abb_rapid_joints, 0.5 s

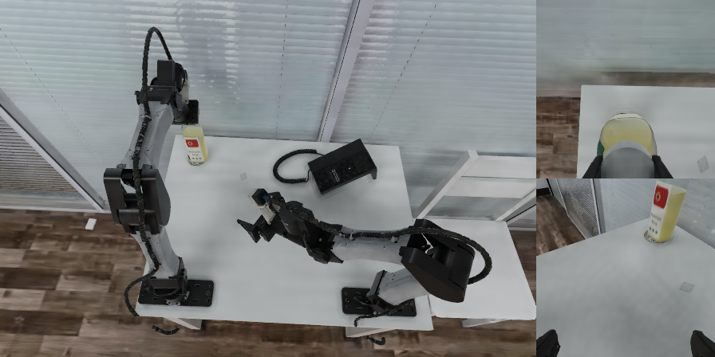R joints 63 84 33 28 6 2, 204 82 131, 51 77 -39, 83 -55 1, 93. L joints 2 104 99 -53 2 0, 462 289 201, 52 -1 -85, 2 -100 3, 34. Camera -168 43 952, 50 0 -87, 4 -100 2
T_ROB_R: MoveAbsJ [62.8,83.5,33.0,27.6,6.4,2.2], vmax, fine, tool0;
T_ROB_R: g_MoveTo 92.8;
T_ROB_L: MoveAbsJ [1.7,104.5,99.3,-53.4,1.8,0.0], vmax, fine, tool0;
T_ROB_L: g_MoveTo 34.1;

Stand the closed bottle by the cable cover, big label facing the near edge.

T_ROB_R: g_MoveTo 93.0;
T_ROB_L: MoveAbsJ [3.3,105.6,102.3,-53.6,0.0,0.9], vmax, fine, tool0;
T_ROB_L: g_MoveTo 0.0;
